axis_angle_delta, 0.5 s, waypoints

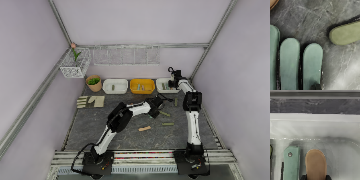R 635 -319 35, 55 -1 -83, -1 -100 0, 23. L 317 -101 24, 26 -27 -93, -72 -69 1, 3. Camera -124 70 875, 64 -1 -77, -2 -100 1

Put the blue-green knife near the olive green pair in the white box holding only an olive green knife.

right position: 0.1 -0.3 -0.6; rotation: 0.97 0.10 -0.23 0.2; gripper: 0.0
left position: 0.6 0.0 0.1; rotation: -0.13 -0.99 -0.03 0.9; gripper: 0.2
